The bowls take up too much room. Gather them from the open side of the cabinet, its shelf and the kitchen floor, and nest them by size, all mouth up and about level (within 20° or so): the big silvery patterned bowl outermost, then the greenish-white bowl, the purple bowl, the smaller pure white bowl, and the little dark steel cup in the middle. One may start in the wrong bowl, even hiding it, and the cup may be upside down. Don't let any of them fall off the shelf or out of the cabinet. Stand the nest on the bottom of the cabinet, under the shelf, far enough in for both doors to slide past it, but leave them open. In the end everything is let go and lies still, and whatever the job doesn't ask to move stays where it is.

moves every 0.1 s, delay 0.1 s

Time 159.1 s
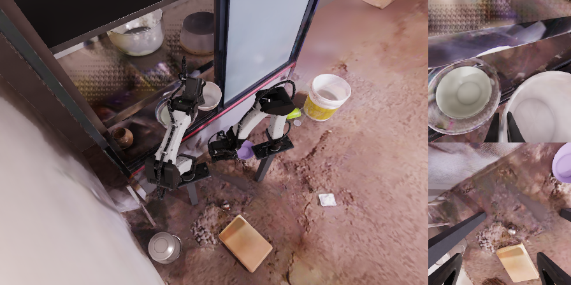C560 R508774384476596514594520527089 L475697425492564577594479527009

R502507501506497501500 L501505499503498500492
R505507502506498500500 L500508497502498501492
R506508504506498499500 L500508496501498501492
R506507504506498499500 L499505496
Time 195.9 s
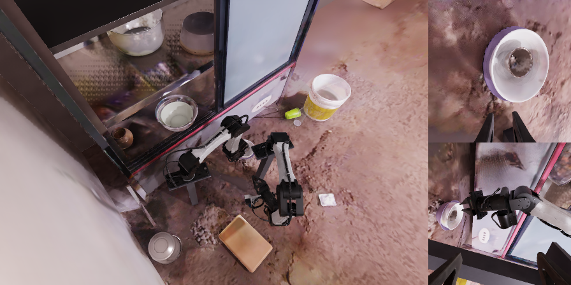C560 R555799367449512585473404498089 L541842429528586542580455539022

L492499492492476481500
L489503490491477483500
L490510492492483489500
L494513496494488493500
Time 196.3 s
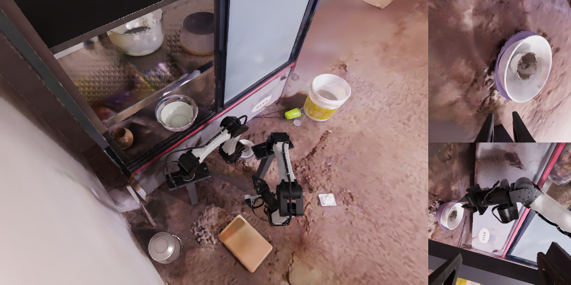C560 R555799367449512585473404498089 L537844426531586541563449558022

L499513500496493496500
L502510502498495497500
L502504502498497498500
L502504502499497499500
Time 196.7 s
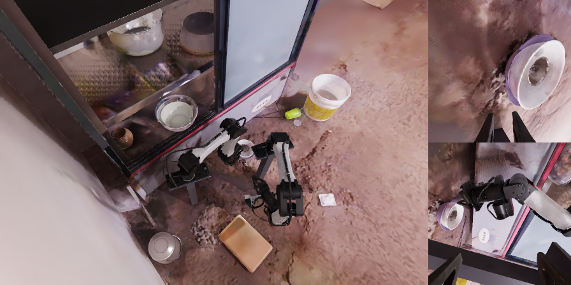C560 R555799367449512585473404498089 L536849425531586540558449564022

L502504502499497499500
L503505504500497498500
L503505503
L503505503
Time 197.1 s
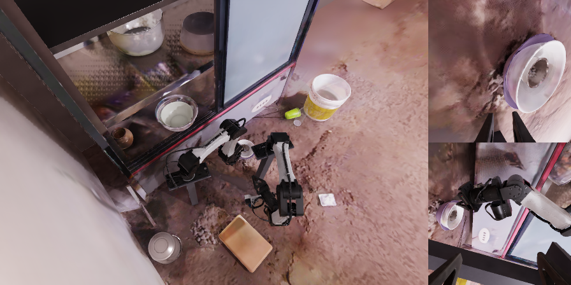C560 R555799367449512585473404498089 L538850427532586541557448564022

L503503503
L501501502
hold
L498500499
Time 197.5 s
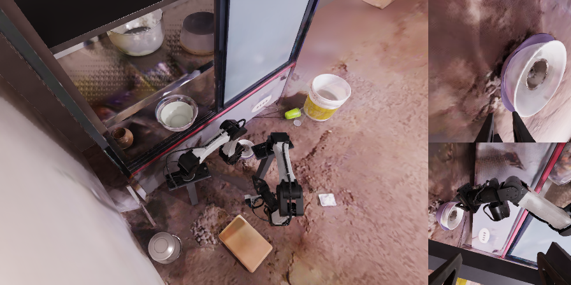C560 R555799367449512585473404498089 L539851428533585541556448564022

L498500499
L498500499
hold
hold
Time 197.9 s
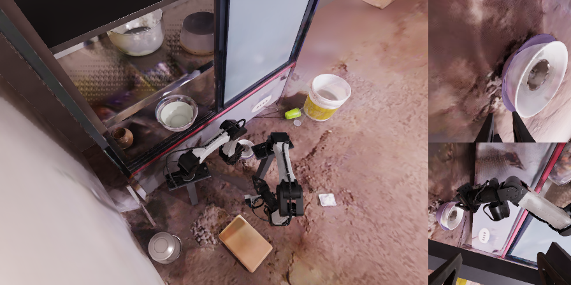C560 R555799367449512585473404498089 L539852428532585541556448565022

L499505500500500499495
L498510502500501500495
L499513503
L500513505
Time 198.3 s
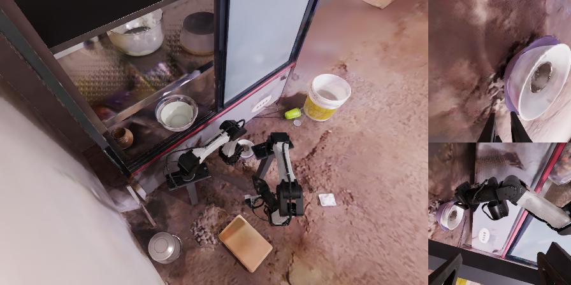C560 R555799367449512585473404498089 L538854428532586541555448566018

L503511505
L505510505
L505509504
L505509504
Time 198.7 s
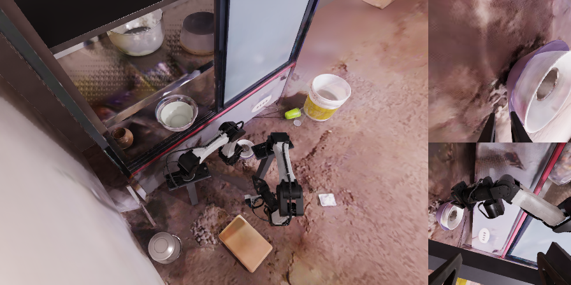C560 R555799367449512585473404498089 L538857430532585541554448566018

L505510504500502501500
L504510504
L503507502
L501508501
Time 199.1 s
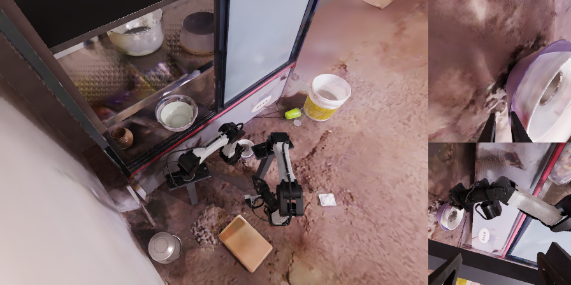C560 R555799367449512585473404498089 L540860432533585542553447566018

L499511499499502502500
L499512498499502502500
L498512497498502503500
L496513496498502503500
